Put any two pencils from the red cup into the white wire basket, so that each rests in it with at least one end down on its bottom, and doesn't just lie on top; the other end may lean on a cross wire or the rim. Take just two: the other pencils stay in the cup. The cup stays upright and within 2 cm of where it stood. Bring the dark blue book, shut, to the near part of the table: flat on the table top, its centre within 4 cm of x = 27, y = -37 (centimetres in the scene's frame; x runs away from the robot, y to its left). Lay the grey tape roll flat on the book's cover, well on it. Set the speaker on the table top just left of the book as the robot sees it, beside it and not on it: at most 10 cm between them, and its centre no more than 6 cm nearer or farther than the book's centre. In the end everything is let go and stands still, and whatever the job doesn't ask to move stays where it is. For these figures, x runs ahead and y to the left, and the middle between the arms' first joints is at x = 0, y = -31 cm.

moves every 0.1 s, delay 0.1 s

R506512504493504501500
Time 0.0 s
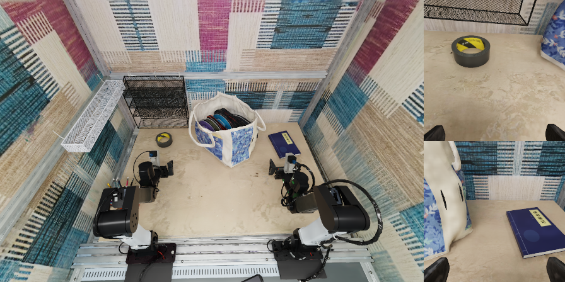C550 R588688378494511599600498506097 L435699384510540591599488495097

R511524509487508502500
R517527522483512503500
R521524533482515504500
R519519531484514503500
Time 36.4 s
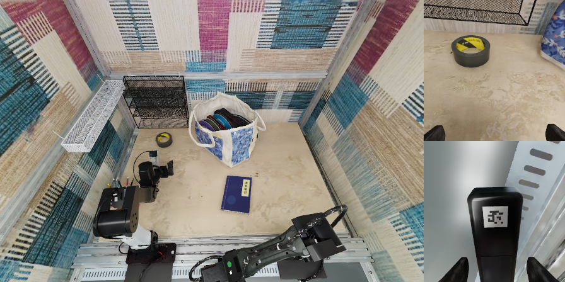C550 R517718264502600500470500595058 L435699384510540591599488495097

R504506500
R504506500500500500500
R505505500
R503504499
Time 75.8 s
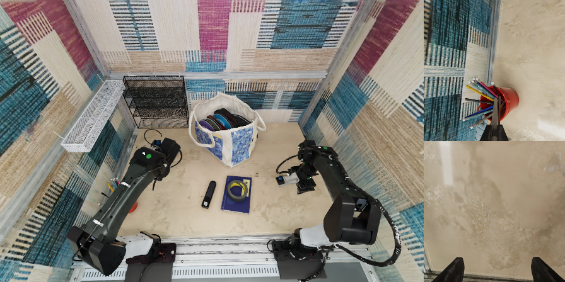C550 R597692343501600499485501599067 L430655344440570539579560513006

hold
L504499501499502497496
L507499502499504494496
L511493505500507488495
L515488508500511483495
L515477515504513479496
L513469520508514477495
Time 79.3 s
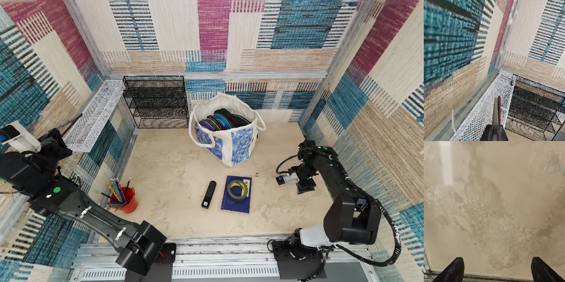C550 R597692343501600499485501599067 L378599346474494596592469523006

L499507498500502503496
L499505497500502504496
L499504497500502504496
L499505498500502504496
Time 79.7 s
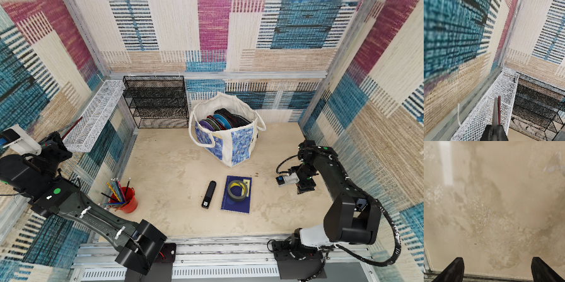C550 R597692343501600499485501599067 L376603345473496596591467525006

L500504499500502504496
L501504500500502504496
L502503500499503505495
L502502500500503505496
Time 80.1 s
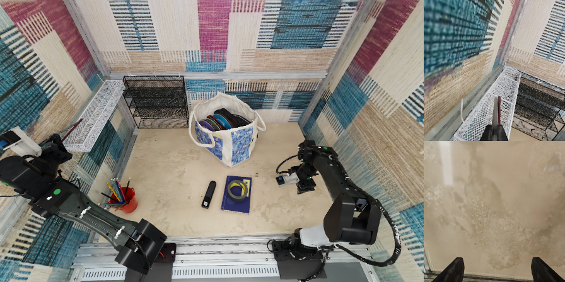C550 R597692343501600499485501599067 L376604345472497596590466525006

L502501500500503505495
L502501500500503505496
L503500500500503505495
L503500500500503505495
L503500499500503505495
L503500499500503505496
L503500500500503505495
L503500500500503505495
L503500499500503505495
L503500500500503505496
L503500499500503505495
L503500499500502505496
L503500500500503505495
L503500499500503505495
L503500499500503505495
L503500500500503505495
L503500500500503505495
L503500499500503505495
L503500499500503505495
L503500500500503505495
L503500500500503505496
L503500499500503505495
L503500499500503505495
L503500499500503505495
L502506501497502505495
L501511501496502505496
L500515502495502504496
L500513502495502503496
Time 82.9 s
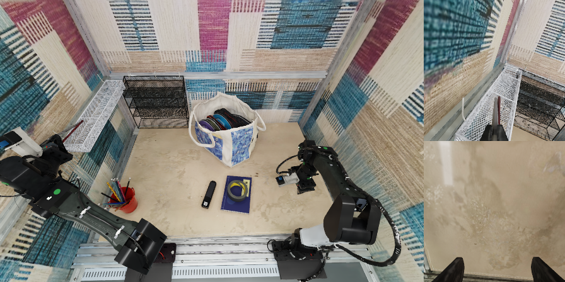C550 R597692343501600499485501599067 L375606345472499596591467526006

L500512503495502503495
L501511503496502503496
L502509504496502503496
L502509504496502503496
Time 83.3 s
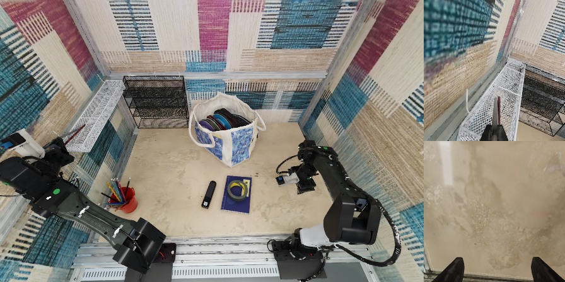C550 R597692343501600499485501599067 L375610346472503596591468527006

L501508503497502503496
L502506504497502503496
L503503504498502503496
L503501504499502503496
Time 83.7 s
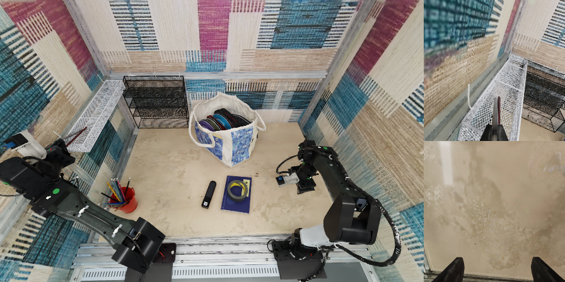C550 R597692343501600499485501599067 L374612346473506596591468528006

L503499503499502503495
L503498502500502504496
L503497502500502504496
L503496502500502504496
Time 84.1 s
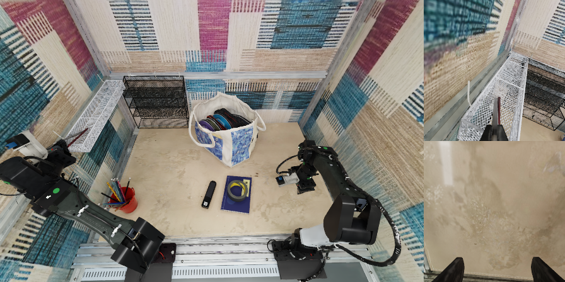C550 R597692343501600499485501599067 L374613346473507596590467528006

L503496502500502505496
L503496502500502504496
L504496502500502505496
L504496502501502504496
L504495502501502504495
L504495502501502504496
L504495502501502504496
L504495502501502504495
L504495502501502504496
L503496502501502504496
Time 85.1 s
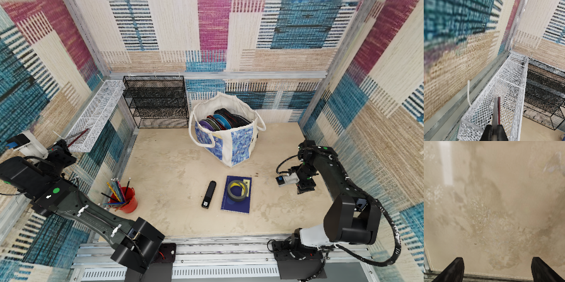C550 R597692343501600499485501599067 L374613347473507596590468528006

L502496501501501504496
L501497500500501504495
L501498500
L501498500
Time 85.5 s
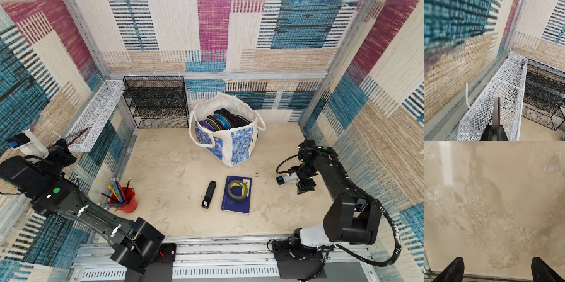C550 R597692343501600499485501599067 L375613347473507596591469527006

L501499500
L501498500
L501498500
L501498500
